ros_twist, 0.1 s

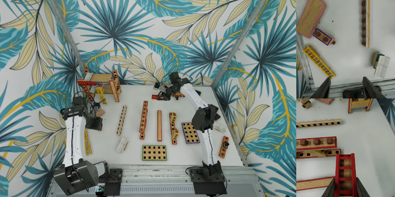R 484 -30 161, 10 68 -73, 99 -16 -1, 31. L 234 356 203, 26 -5 -96, -15 -99 1, 53. Camera -114 65 896, 62 -2 -78, -1 -100 2

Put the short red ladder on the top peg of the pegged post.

right_twist: {linear: {x: -0.043, y: 0.108, z: 0.041}, angular: {x: 0.08, y: -0.04, z: 0.09}}
right_gripper: {position: 0.000}
left_twist: {linear: {x: 0.011, y: -0.010, z: 0.006}, angular: {x: 0.00, y: -0.03, z: -0.05}}
left_gripper: {position: 0.054}
